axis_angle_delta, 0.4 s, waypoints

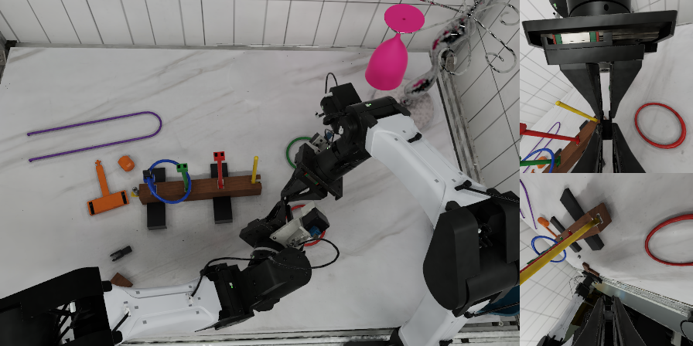R 292 -100 132, -22 61 -76, -43 -76 -49, 15. L 261 -86 138, 90 -31 -31, -43 -74 -52, 12. Camera 0 11 849, 42 -7 -90, -3 -100 6

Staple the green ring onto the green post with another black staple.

right position: 0.0 0.0 0.0; rotation: 0.98 0.00 -0.21 0.5; gripper: 3.2
left gripper: 0.0
